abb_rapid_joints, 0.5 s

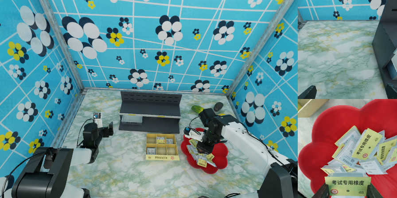R joints 15 87 66 -66 -1 -45, 258 -235 102, 2 3 -100, 86 -51 1, 46. L joints -1 89 22 43 -2 -2, 388 304 82, 92 2 -40, 3 -100 1, 93. Camera -51 45 797, 67 0 -74, 3 -100 3
T_ROB_R: MoveAbsJ [14.7,87.2,65.6,-66.2,-1.1,-44.7], vmax, fine, tool0;
T_ROB_R: g_MoveTo 46.2;
T_ROB_L: MoveAbsJ [-1.4,88.8,22.1,43.2,-2.1,-1.9], vmax, fine, tool0;
T_ROB_L: g_MoveTo 92.8;

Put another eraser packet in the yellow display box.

T_ROB_R: MoveAbsJ [37.1,103.6,80.9,-68.7,2.3,-50.0], vmax, fine, tool0;
T_ROB_R: g_MoveTo 42.4;
